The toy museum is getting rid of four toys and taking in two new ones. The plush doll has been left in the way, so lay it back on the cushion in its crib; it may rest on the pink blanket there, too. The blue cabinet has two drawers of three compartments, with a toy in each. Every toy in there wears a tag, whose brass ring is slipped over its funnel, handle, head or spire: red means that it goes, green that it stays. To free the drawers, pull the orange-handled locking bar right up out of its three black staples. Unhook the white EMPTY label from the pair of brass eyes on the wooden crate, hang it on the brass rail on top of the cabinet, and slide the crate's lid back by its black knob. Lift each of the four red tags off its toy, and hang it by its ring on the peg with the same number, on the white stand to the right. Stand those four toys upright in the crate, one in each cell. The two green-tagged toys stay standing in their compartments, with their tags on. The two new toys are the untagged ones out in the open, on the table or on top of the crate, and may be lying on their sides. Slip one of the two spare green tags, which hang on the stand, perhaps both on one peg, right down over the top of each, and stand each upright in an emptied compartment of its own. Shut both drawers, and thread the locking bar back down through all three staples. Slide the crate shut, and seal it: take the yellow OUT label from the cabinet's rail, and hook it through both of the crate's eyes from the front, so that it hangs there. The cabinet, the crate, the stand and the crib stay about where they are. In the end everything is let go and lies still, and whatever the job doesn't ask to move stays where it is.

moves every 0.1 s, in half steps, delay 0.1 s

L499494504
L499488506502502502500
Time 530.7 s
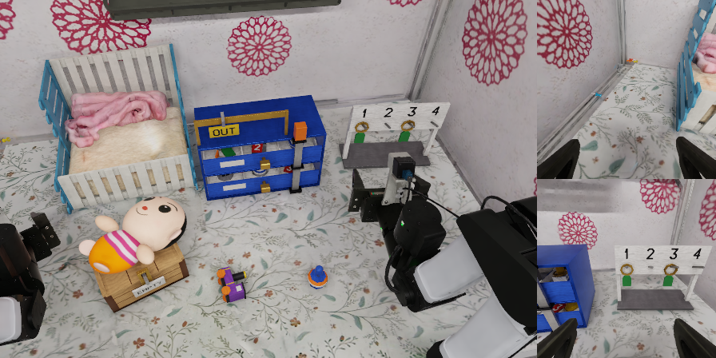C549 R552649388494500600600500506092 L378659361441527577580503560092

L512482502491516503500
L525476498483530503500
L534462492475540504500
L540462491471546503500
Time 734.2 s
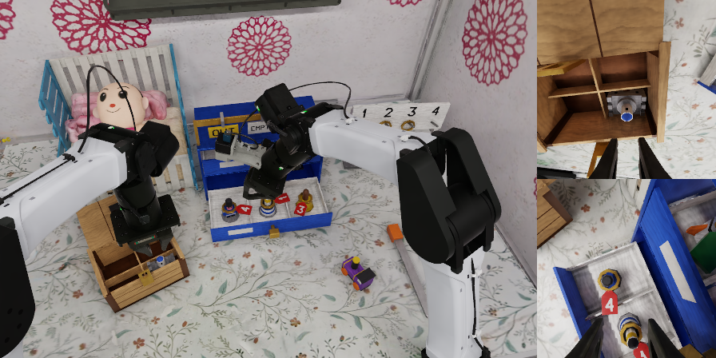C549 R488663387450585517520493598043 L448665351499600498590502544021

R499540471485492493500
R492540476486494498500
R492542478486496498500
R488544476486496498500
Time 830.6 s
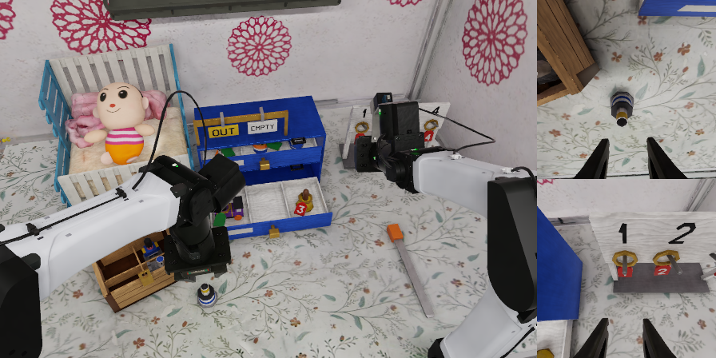C549 R551655409496560580600499505034 L471668340501600504598498520037

L504508489
L502508488494500499500
L502508486494500501500
L502508486494500501500
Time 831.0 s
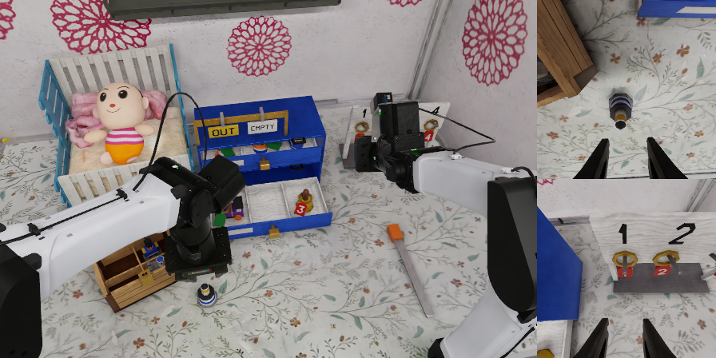C549 R551655409496560580600499505034 L471669340502600505598497520037

L502508488494500501500
L500506490494500501500
L497506491
L497504493
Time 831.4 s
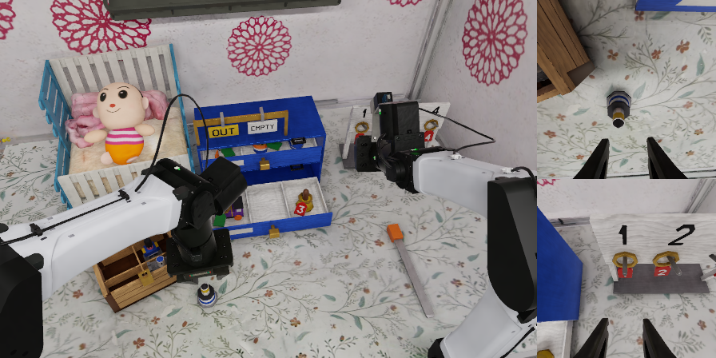C549 R551655409496560580600499505034 L472669339502600503598497520037

L497502495
hold
hold
hold
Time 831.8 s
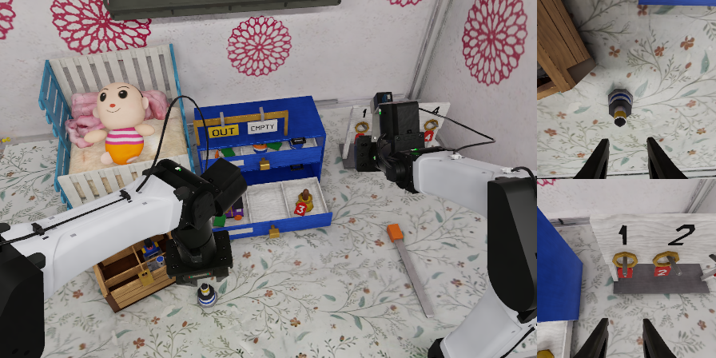C549 R551655409496560580600499505034 L471670339502600502598498520037

hold
L493512505500504502500
L486522508501506504500
L484528509501508504500
L488526512504508503500
L493520517506506501500
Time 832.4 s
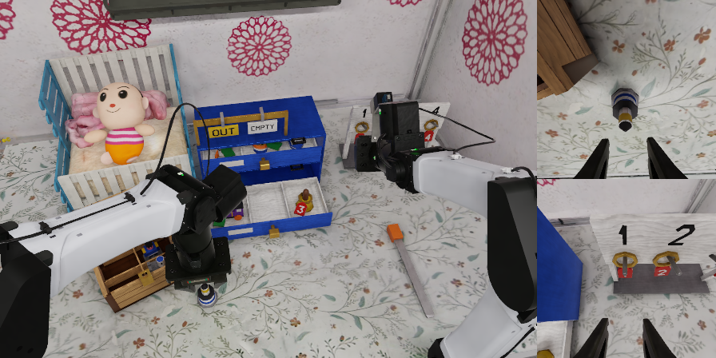C549 R551655409496560580600499505034 L470673337500600499598501518037

L495518519508504499500
L497514520508502499500
L495514517506502499500
L495514517506502501500
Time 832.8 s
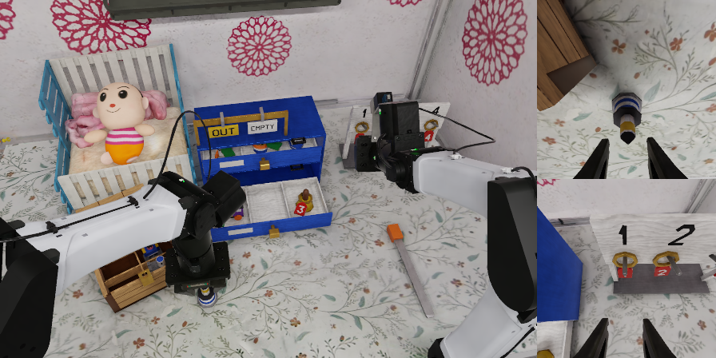C549 R551655409496560580600499505034 L470676337500600499599501516037

L495516515
L495512515
L495506515506502501500
L495500515506502499500
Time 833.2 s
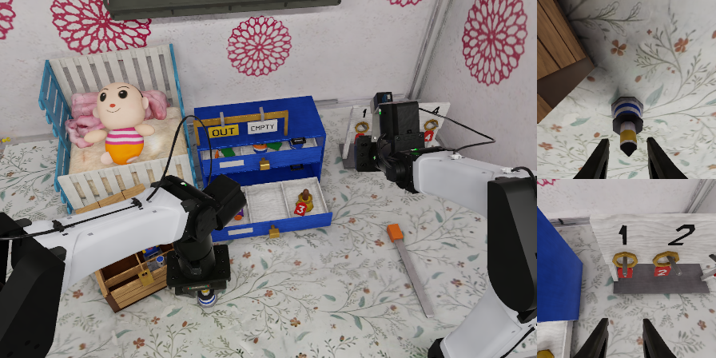C549 R551655409496560580600499505034 L470678337499600499599501516037

L495500515506502501500
L495500515506502501500
L496498513
L496498509
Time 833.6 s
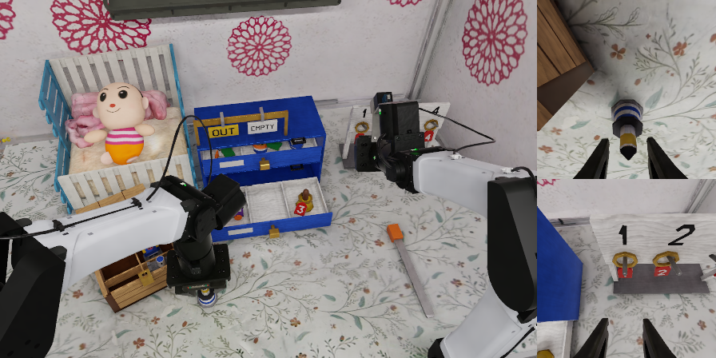C549 R551655409496560580600499505034 L470678338499600500599501516037

L497498506
hold
hold
hold
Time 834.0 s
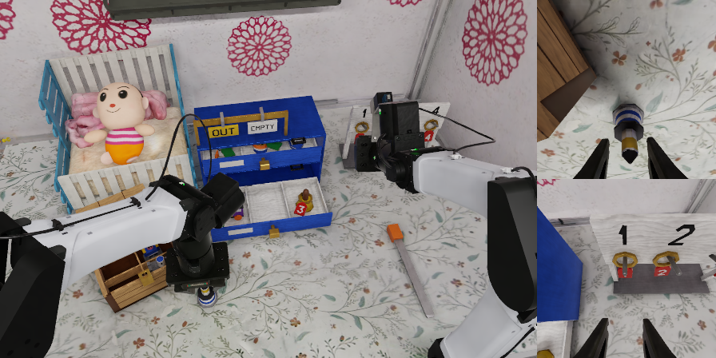C549 R551655409496560580600499505034 L469678339499600501599501515037

hold
L500498500500498500463
L500498500500498500463
L500498500500498498483
L500498500500500500488
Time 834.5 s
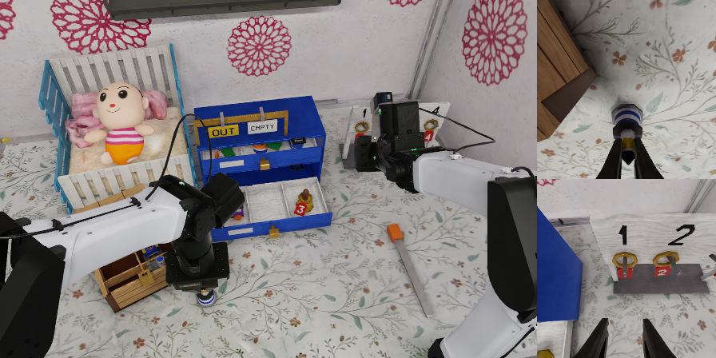C549 R551655409496560580600499505034 L469678339499600501599501515013

L500498500500500500488
L502498498500500498488
L506482503503500496490
L509464508507500493490
L502442500505500497490
L495418493500500498490
L483386491499500494490
L472368485496498489490
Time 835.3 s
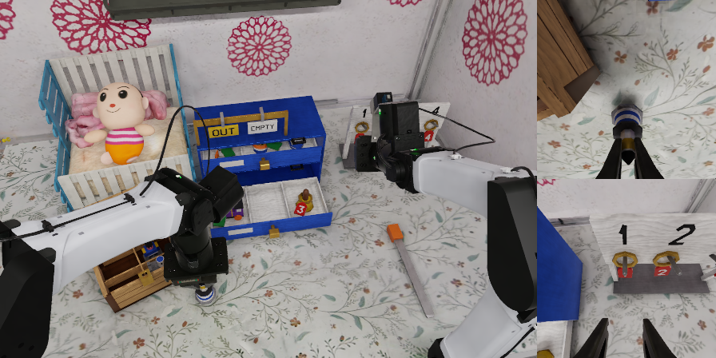C549 R551655409496560580600499505034 L469672340499600502599500516013

L456360484494496489490
L450360483494496491490
L441372491495494491490
L431382498497492491490
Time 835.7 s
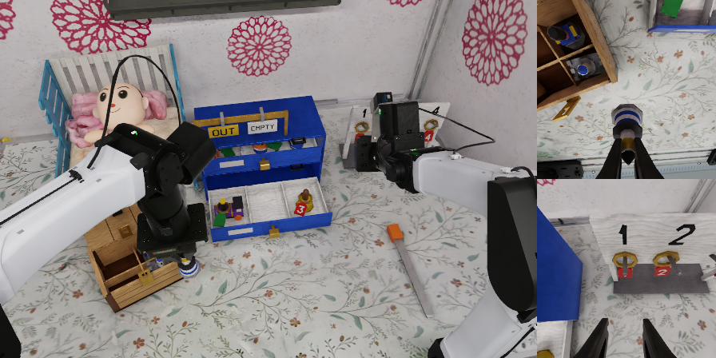C549 R551655409496560580600499505034 L461650342505600504598494521013

L426412507497488493490
L426438515497486495490
L436460515496488497490
L435488511498482502490
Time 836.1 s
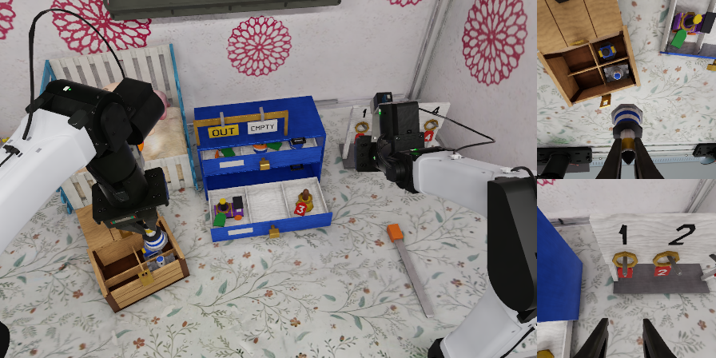C549 R551655409496560580600499505034 L449639346506600506595493530013

L432512506499474504490
L441522502499474504490
L452538496499474506490
L468540494503478505490
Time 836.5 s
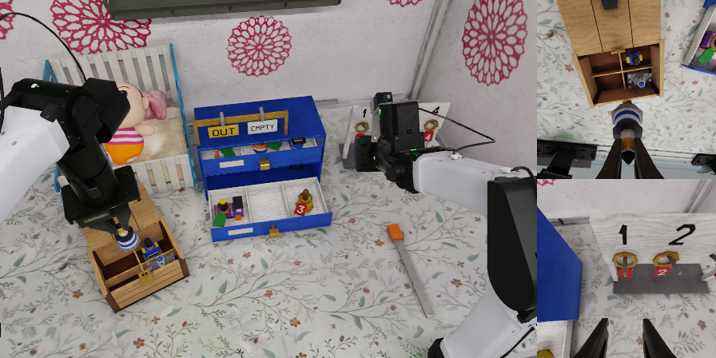C549 R551655409496560580600499505034 L437643347502600502590497544013

L477546492503480505490
L480540497503482505490
L485528505506486503490
L490520510508490501490
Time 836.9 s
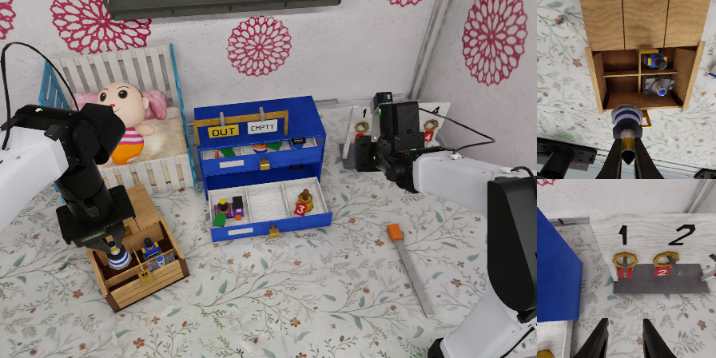C549 R551655409496560580600499505034 L434651344499600498586502550013

L494516509508492499490
L497514508508494499490
L499506506508496499490
L501502506508498499490
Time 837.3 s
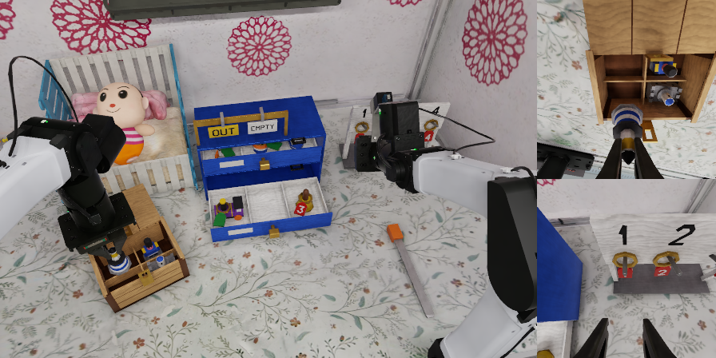C549 R551655409496560580600499505034 L433656344499600498585502553013

L501502506506498499490
L500506502
L500508502
L500504502
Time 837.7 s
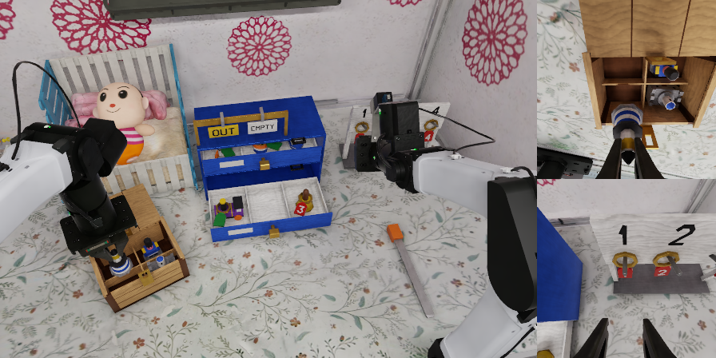C549 R551655409496560580600499505034 L433658344499600498585502553013

L499496504506498501490
L501492504506498499490
L500492502
L500492502
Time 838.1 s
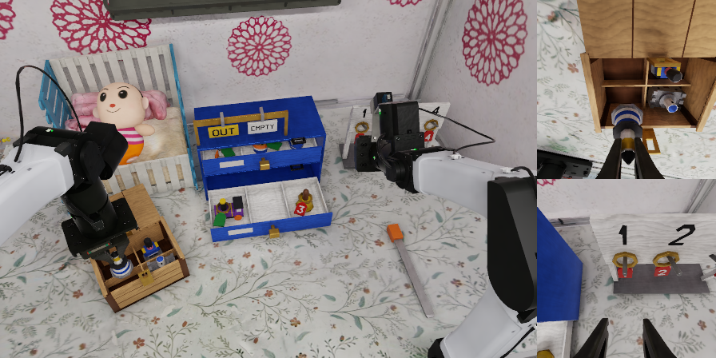C549 R551655409496560580600499505034 L433659344499600499585502553013

L500490500
L500490502
L500494500
hold
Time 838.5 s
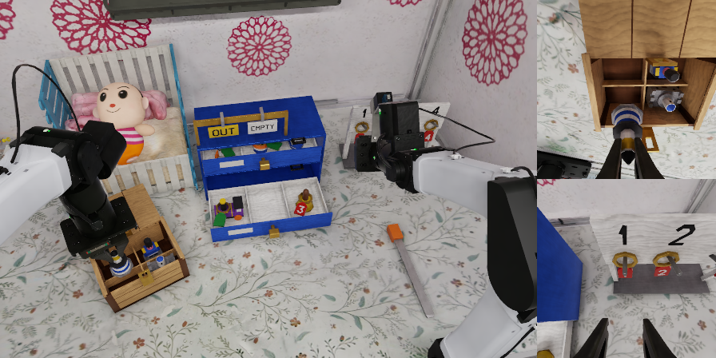C549 R551655409496560580600499505034 L433658344499600501584500554013

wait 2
L502506500498500502490
L502512500496500501490
L502516500
L504522501
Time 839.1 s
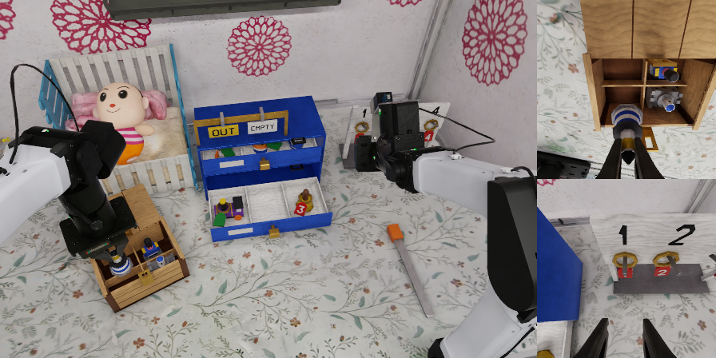C549 R551655409496560580600499505034 L433658344499600501584500554013

L504524501
L504526501
L506528503496504501490
L506530501494504501490
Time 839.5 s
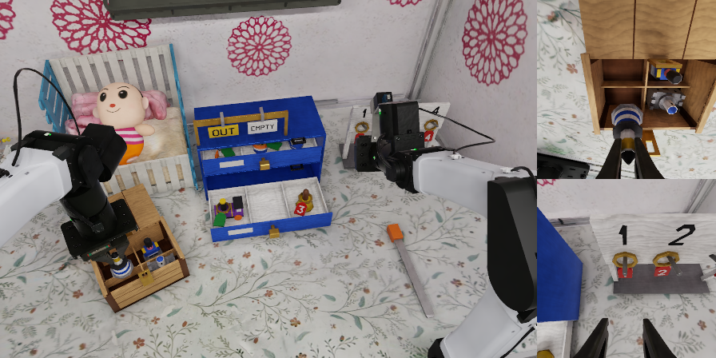C549 R551655409496560580600499505034 L433660344499600501584500555013

L506528503494504501490
L508530501494504501490
L508532499494504501490
L508532499494504501490
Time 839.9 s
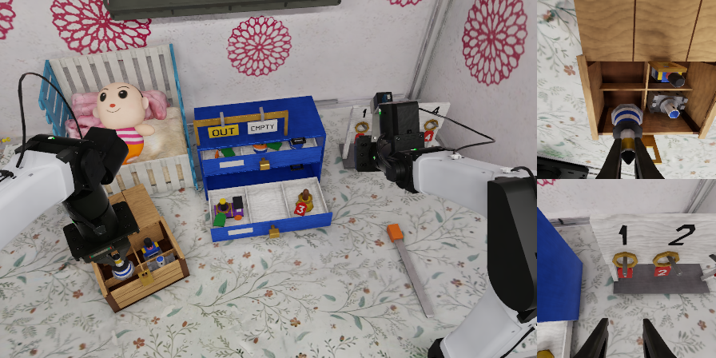C549 R551655409496560580600499505034 L433662344499600500584501555013

L508532499494504501490
L508532501496504501490
L508530499496504501490
L510532500496504501490
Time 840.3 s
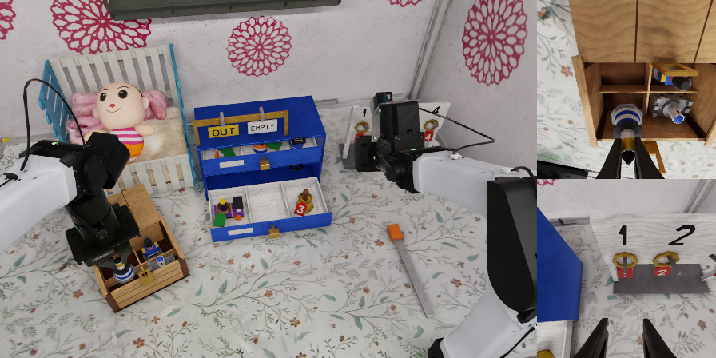C549 R551655409496560580600499505034 L433665344499600500584501555013

L510532502496504501490
L510528502496504501490
L508528499496504501490
L509530497
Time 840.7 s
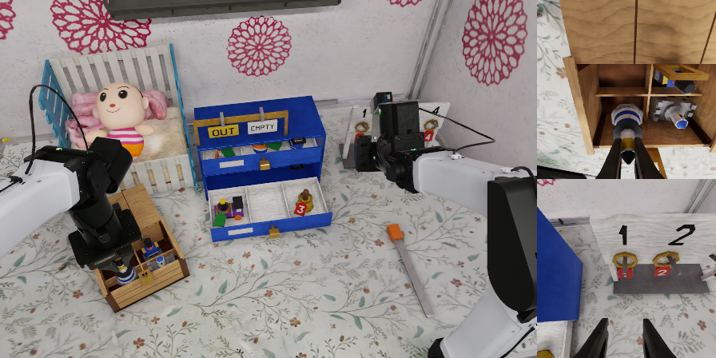C549 R551655409496560580600499505034 L433667344499600501584500554013

L507530495494502501490
L507530497
L507530497
L507530497
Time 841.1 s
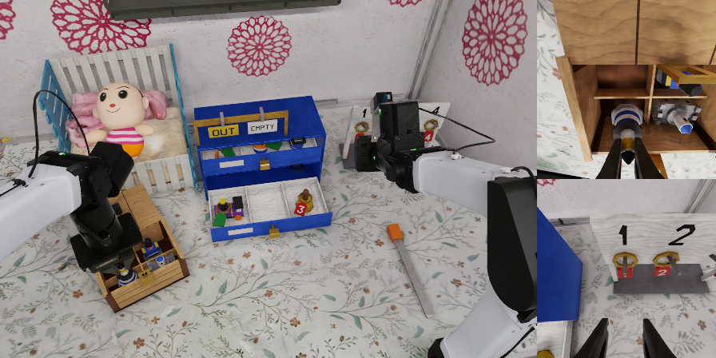C549 R551655409496560580600499505034 L433669344499600500584501554013

L507530497
L508530499498502502490
L506532499
L506532499
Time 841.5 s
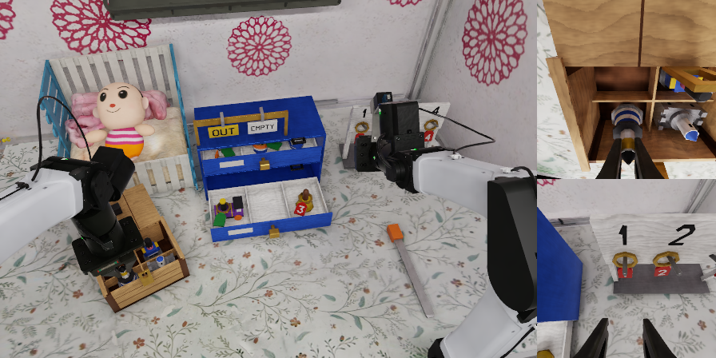C549 R551655409496560580600499505034 L433672343499600500584501554013

L506530501
L506530501498502500490
L504528499
L506522499
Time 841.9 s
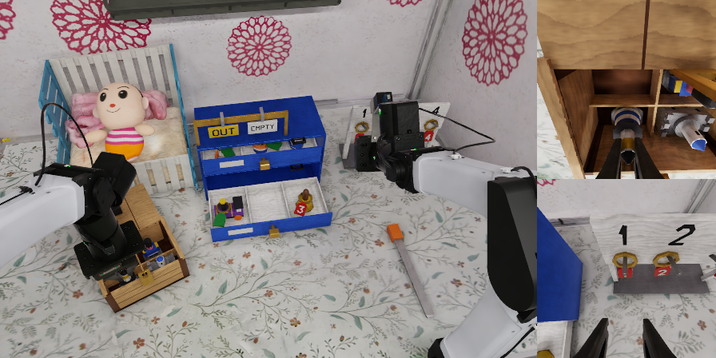C549 R551655409496560580600499505034 L433674343499600501584500555013

L506516501
L506514499
L507514497
L507514497496504501490
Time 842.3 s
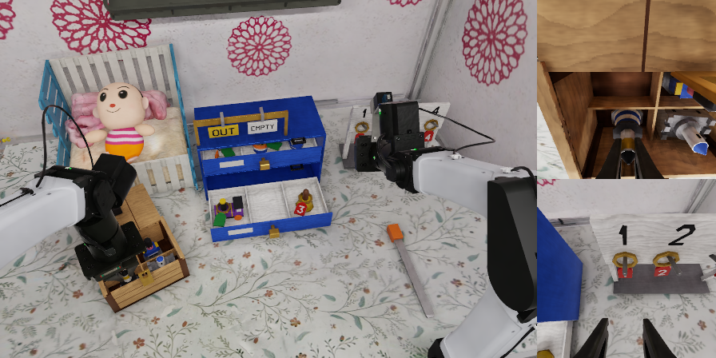C549 R551655409496560580600499505034 L433675344499600502584500555013

L505514497
L504510499
L502504498
hold
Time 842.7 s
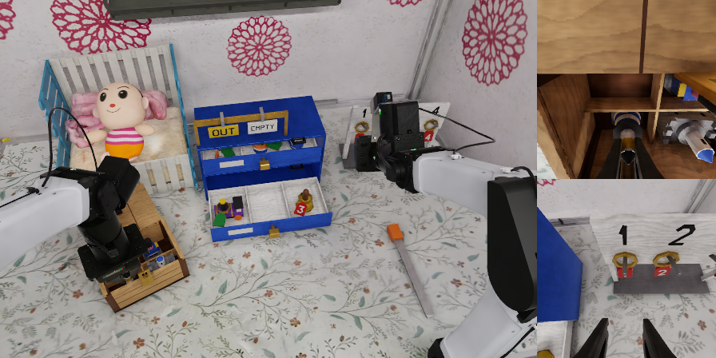C549 R551655409496560580600499505034 L434676343499600500584501554013

hold
hold
R477506480496498501500 L500500500500500500514
R454512461494494501500 L500500500500500500508
R442516447492494501500 L500500500500500500506
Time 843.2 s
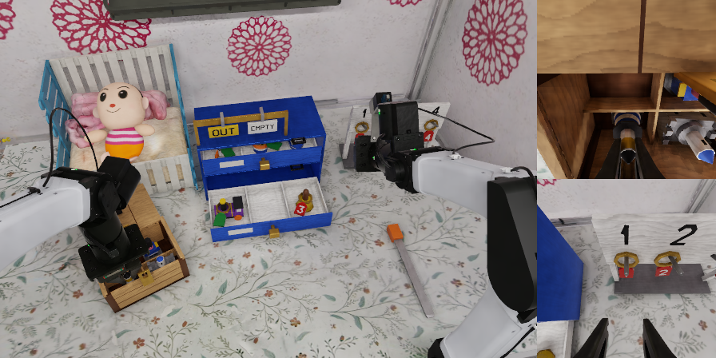C549 R550655409495560580600500506034 L434676343499600500584501554019

R442520435490494498500 L500492502
R450520428488498498500 L501484506502500498500
R457516433490500498500 L503478509504500499500
R455518431490500498500 L501462504
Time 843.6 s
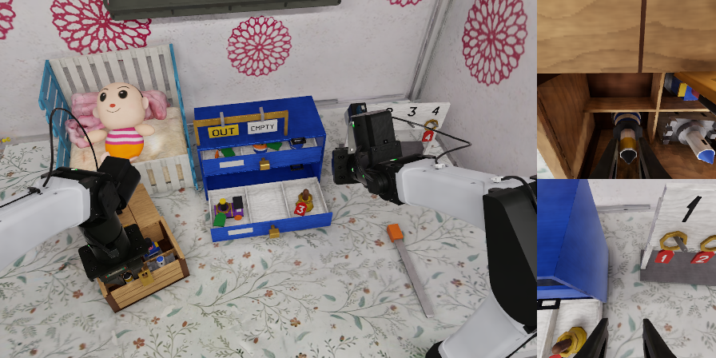C549 R536657400488563577599501514034 L434676343499600500584501554021

R456522429489500496500 L500446500502500500500
R459522432489500496500 L498438498500500500500
R461522434489500496500 L498438498
R468522439491502496500 L499446496
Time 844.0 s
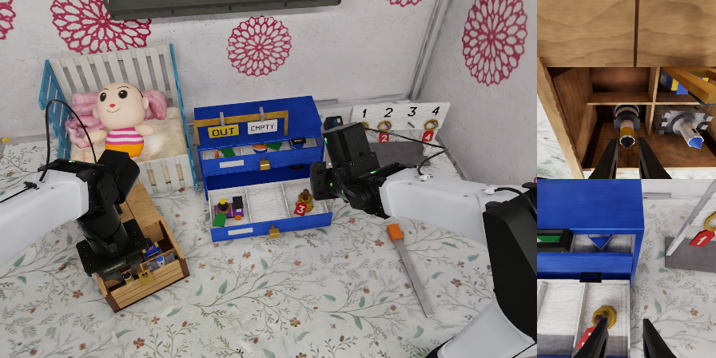C549 R525659392485566573598501519034 L434672344499600499584502554021

R475522447491502496500 L499456494
R482520452492502497500 L499460496
R496516465495504495500 L498464498
R507518483497506495500 L500466502
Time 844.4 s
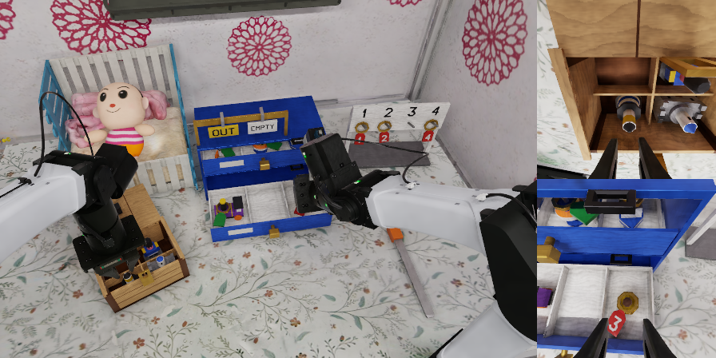C549 R518661386483568571598502522034 L434669343498600497584503554021

R517520497497508495500 L499470504
R520522503499508496500 L499472504
R519526507499506496500 L501472506
R514524511499506496500 L501472506
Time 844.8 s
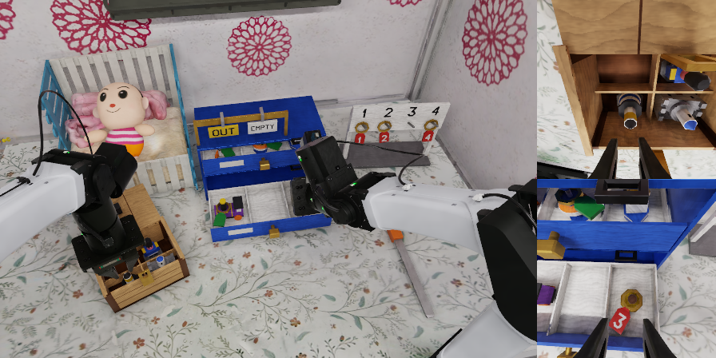C549 R517662386483569571598502522034 L434668342498600497584503554021

R517520509501506496500 L501476506
R515520507499504496500 L500486502
R513520506501504496500
R513518504499504496500
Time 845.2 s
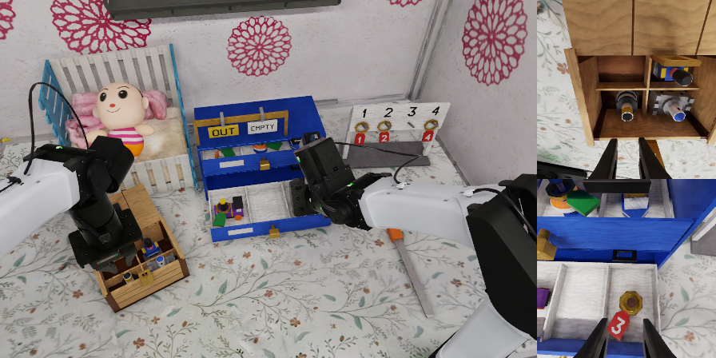C549 R517664387484569570598502521034 L434665343499600500584501554021

R514516502
R514512500
R514508500
R514508500
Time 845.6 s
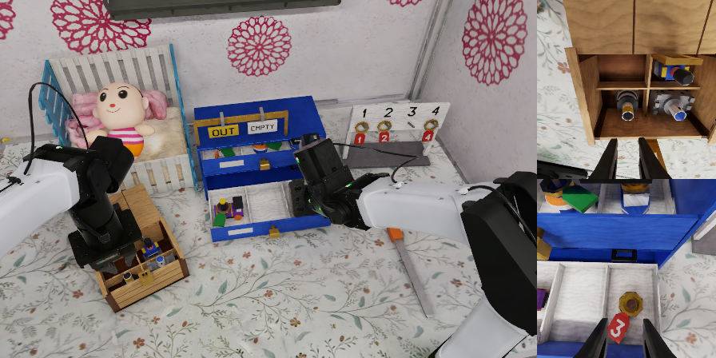C549 R517665387484570570598501521034 L434665343499600500584501554021

R514508500
R511508498
R509508497
R505508495
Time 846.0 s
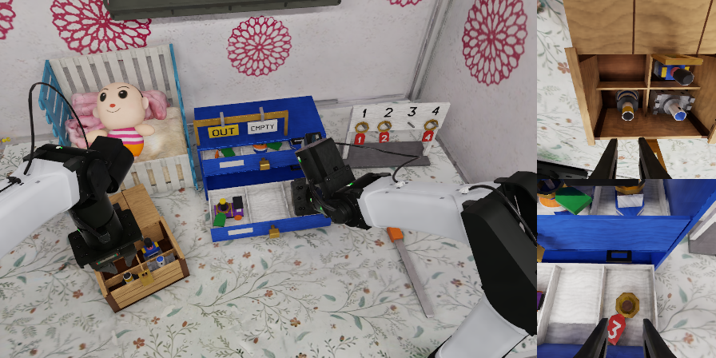C549 R519665388486570570598501519034 L434665343499600500584501554021

R503506496
hold
hold
hold
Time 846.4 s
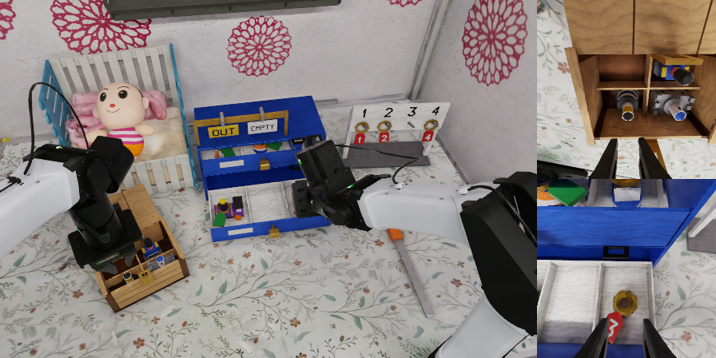C549 R519666387486570570598500519034 L434665343499600500584501554021

hold
R500510510500502500500
R500516520502504500500
R502520525
R502508523
R497500520
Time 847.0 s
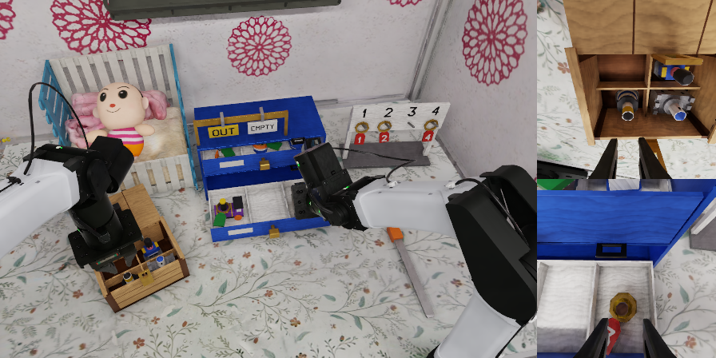C549 R520670389488571570598499518034 L434665343499600500584501554021

R493498519
R491504519
R493500515
R491496517
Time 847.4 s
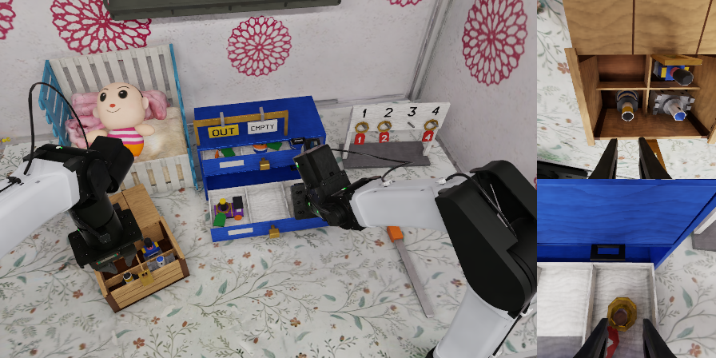C549 R519672391488571570598499518034 L434665343499600500584501554021

R491496519
R491498519
R491494517
R493486515
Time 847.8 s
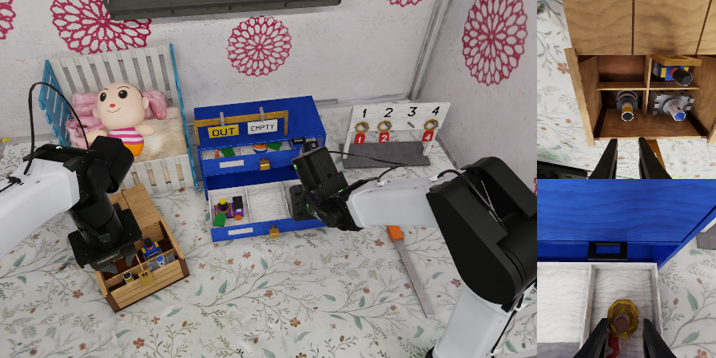C549 R519674391488571570598499518034 L434665343499600500584501554021

R494488513
R494488511
R494488511
R496488509
R497490508
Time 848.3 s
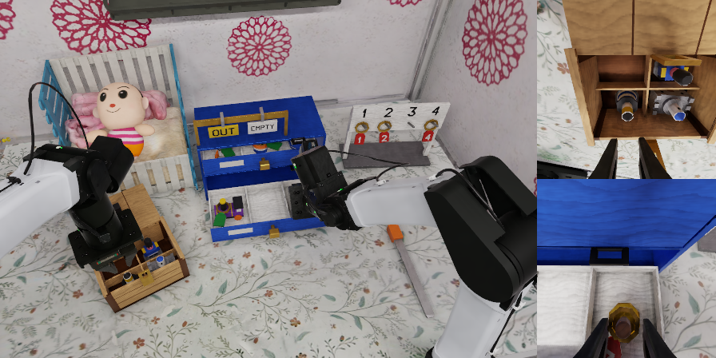C549 R518674392488570571598499518034 L434665343499600500584501554021

R497494504
hold
hold
hold
